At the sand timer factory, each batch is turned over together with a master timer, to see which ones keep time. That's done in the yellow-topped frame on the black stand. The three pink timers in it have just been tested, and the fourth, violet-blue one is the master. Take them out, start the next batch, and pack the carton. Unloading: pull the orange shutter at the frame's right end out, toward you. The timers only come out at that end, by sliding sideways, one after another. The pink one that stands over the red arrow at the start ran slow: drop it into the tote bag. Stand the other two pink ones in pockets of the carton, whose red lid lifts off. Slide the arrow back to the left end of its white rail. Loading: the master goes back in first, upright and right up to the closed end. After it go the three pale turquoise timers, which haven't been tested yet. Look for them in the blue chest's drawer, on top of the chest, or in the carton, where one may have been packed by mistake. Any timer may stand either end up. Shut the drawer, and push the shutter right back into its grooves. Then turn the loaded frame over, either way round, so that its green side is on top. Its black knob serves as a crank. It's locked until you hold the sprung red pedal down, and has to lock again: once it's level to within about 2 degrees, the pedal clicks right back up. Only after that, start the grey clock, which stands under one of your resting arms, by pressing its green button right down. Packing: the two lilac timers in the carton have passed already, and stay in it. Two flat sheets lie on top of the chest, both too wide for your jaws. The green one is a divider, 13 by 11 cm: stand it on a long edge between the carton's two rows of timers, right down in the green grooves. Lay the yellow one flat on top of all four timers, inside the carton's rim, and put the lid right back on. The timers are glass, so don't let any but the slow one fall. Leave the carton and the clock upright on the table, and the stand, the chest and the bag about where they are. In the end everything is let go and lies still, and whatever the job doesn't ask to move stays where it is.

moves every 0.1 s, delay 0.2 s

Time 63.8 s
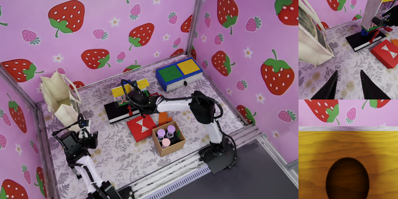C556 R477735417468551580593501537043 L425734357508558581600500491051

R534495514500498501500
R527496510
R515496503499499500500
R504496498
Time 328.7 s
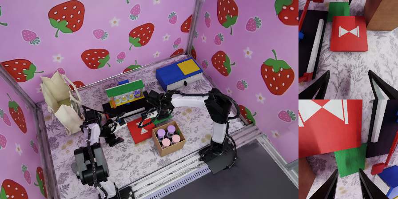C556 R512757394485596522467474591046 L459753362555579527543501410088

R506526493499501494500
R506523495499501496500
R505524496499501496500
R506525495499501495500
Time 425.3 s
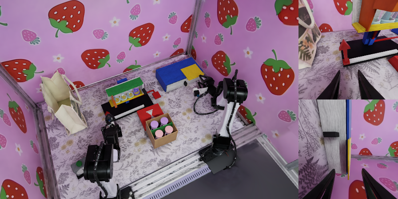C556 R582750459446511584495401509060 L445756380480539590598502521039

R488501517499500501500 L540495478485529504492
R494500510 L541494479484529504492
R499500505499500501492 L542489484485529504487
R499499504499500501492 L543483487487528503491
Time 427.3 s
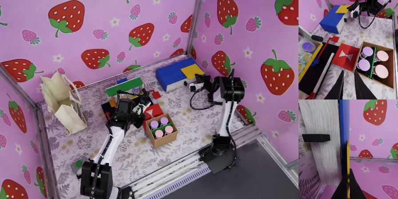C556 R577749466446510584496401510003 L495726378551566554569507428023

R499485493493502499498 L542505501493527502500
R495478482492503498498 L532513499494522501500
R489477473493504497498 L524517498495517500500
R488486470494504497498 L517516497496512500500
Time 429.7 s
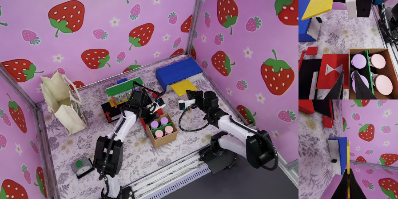C556 R554727417451526583490404524003 L512736382564572528539500408023

R496496495501500502498
R496496495501500502498
R497497496
R498497498
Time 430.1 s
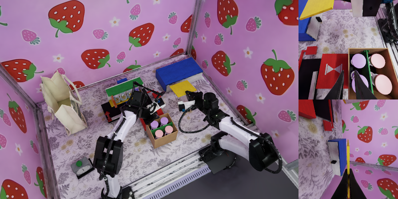C556 R552726414450525583490403523003 L512736382564572527539500408023

R499498501
R500498502
R499498502
R499497502
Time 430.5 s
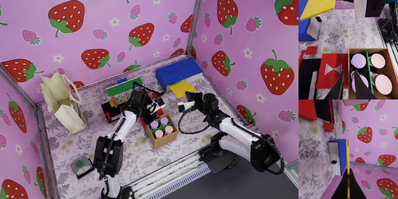C556 R552726413450525583490403524003 L512736382564572527539500408023

R499497502
R499496502
R499496501502499502498
R499496501
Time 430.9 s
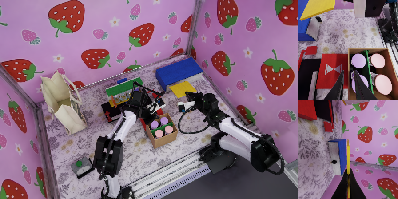C556 R552726413450525583491403524003 L512736382564572527539500408023

R499497500
R500498500
hold
hold
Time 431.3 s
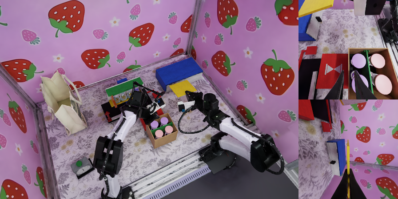C556 R552725413450523583492403522003 L512736382564572527539500408023

hold
hold
hold
hold
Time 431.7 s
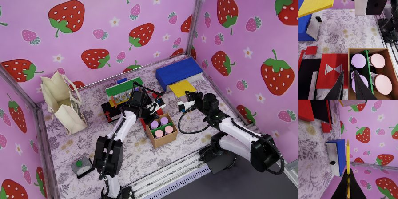C556 R552725413449523583492403522003 L512736382564572527539500408023

hold
hold
L501505503501500499495
L501509505502500499495
L501514504
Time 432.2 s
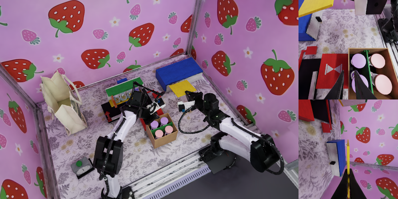C556 R552725413449523583492403522003 L512737381564572527539500408022

L502517504
L502513503501500500500
L502508503
L501502505
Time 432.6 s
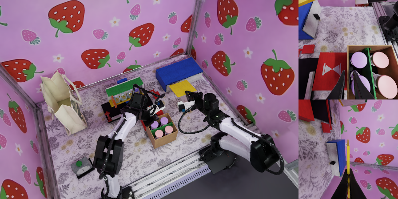C556 R552725413449523583492403522003 L511741381564572527539499408019

L501500504
L500500504501500500492
L500501503500500500492
L500501503500500500489
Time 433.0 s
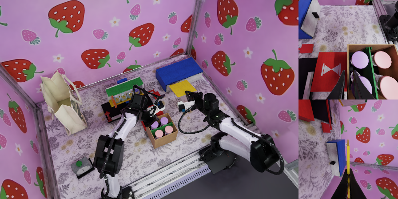C556 R552725413449523583492403522003 L512742381564572527539499408017

L501500503500500500491
L501500502500500500493
hold
hold
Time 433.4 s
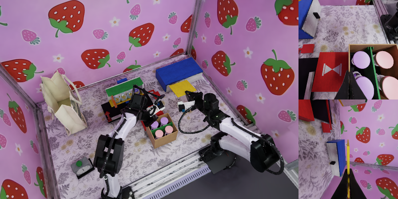C556 R552725413449523583492403522003 L511742381563572528539500408003

hold
L504499496
L506499492500499499497
L508499486
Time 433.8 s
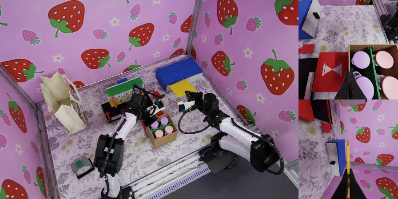C556 R552725413449523583492403522003 L511742382563572527539500408003

L510499480
L512500475
L513500472
L512500471
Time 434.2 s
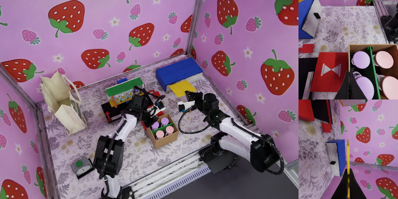C556 R552725413449523583492403522004 L512742380563572529541501409002

L510500471
L508500471
L508500471
L508500470
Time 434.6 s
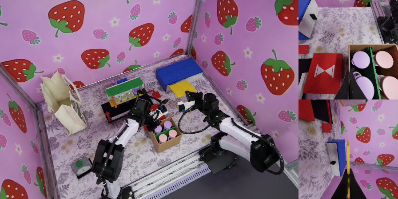C556 R552725413449523583492403522004 L516742374564571529541500409003

L508501469
L506501474
L503501480499502501497
L501501486
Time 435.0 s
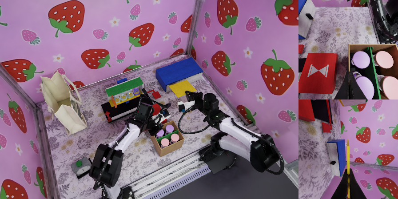C556 R552725413449523583492403522004 L518742368564571529541500409003

L500501488
L497500492
L495500496499503501497
L495500497
L496500496499502501497
L497499495499502501517
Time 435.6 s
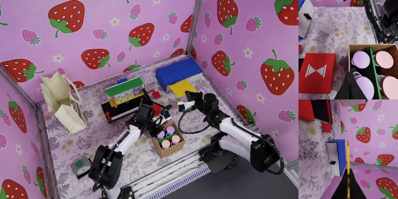C556 R552725413449523583492403522004 L519742367564571529541500409003

L497500495499501501517
L497499495499501501514
L498498497
L498499497
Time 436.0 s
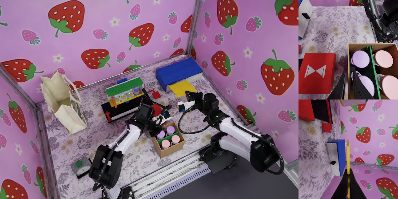C556 R552725413449523583492403522004 L519742367564572528540500408018

L498499497
L496487491497501501500
L494476485493502502500
L484464484495503502540
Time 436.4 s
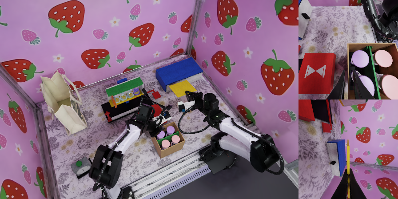C556 R552725413449523583492403522004 L519742367564572527539500408019

L475455487499504499540
L464465489503503498540
L459478491504503498531
L461489492504503498522
